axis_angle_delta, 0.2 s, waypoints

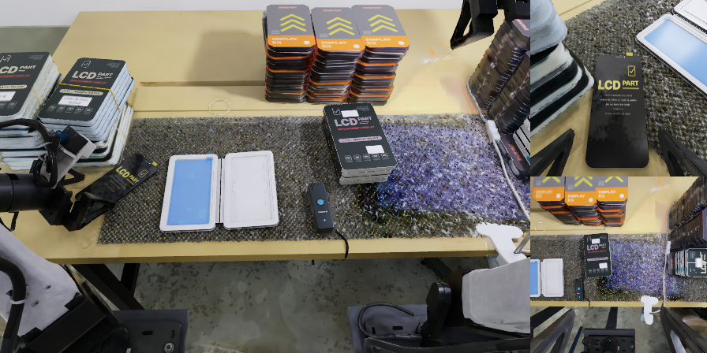R 275 -271 314, 46 2 -89, 0 -100 -3, 92. L 265 320 24, 51 -48 -71, -68 -73 1, 92. Camera -103 16 547, 60 -2 -80, -2 -100 0

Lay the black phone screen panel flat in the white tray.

left position: 0.0 0.0 -0.2; rotation: -0.57 0.82 -0.09 0.1
